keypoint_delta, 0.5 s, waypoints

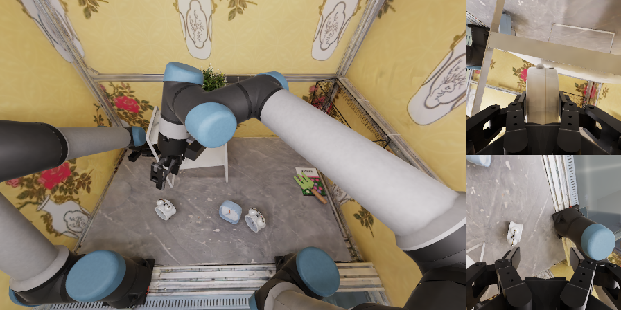R -184 426 274, -31 92 -26, -25 -34 -90, 65. L -289 581 521, 97 20 -13, 8 24 97, 37. Camera 799, 0 76 65, 100 -1 0

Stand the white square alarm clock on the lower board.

R500500500499498496501501504 L503506501496491464502508535
